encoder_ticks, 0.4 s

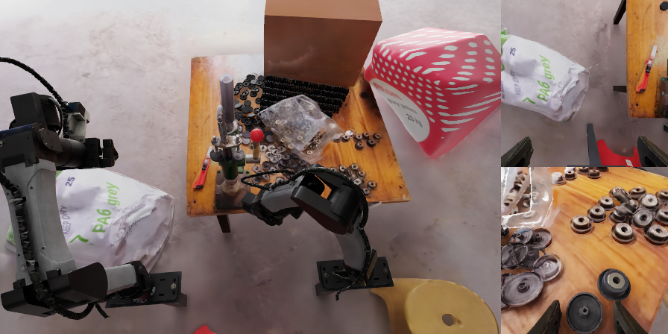R joints 53 118 56 -52 59 115, 264 -196 13, 56 -68 -48, -76 -65 2, 48. L joints 13 77 98 -84 5 11, 274 358 301, 45 1 -89, 2 -100 0, 93. Camera -109 -6 896, 48 -2 -88, -7 -100 -1
2654,3394,2690,1461,2715,3359,48,2197,2928,3166,1088,2108,2170,93

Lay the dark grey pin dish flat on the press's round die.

2650,3417,2685,1479,2725,3364,47,2197,2928,3166,1088,2108,2170,93
